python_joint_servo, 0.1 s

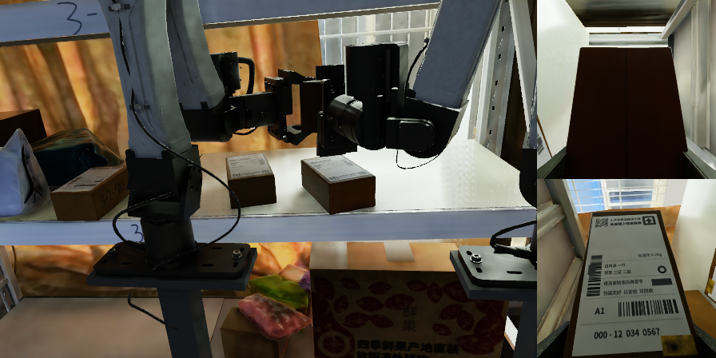R joints 66 92 16 75 44 92, 247 34 172, 93 36 -1, -2 3 -100, 92. L joints -9 90 15 73 52 -89, 291 48 169, 48 -88 -2, 1 -2 100, 79. Camera -416 8 296, 92 18 -35, 17 -98 -8
right.servo_j([1.148, 1.614, 0.286, 1.314, 0.776, 1.610])
right.gripper.move(0.092)
left.servo_j([-0.161, 1.572, 0.255, 1.282, 0.916, -1.545])
left.gripper.move(0.079)

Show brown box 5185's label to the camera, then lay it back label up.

right.servo_j([1.148, 1.621, 0.284, 1.314, 0.774, 1.608])
left.gripper.move(0.074)
